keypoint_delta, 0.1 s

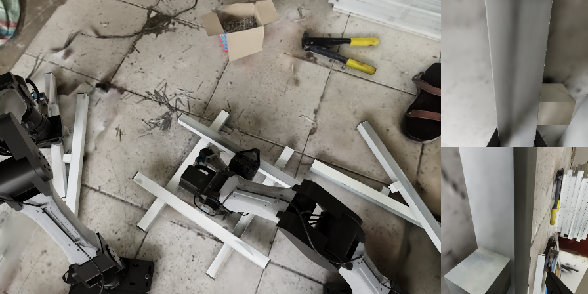R 83 876 329, 48 47 74, 27 -88 39, 54. L -453 903 386, -1 100 0, 96 1 26, 24. Camera 921, 0 92 38, 100 0 0

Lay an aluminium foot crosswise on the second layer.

R499498500502498500499506497 L501498500477499494523499507
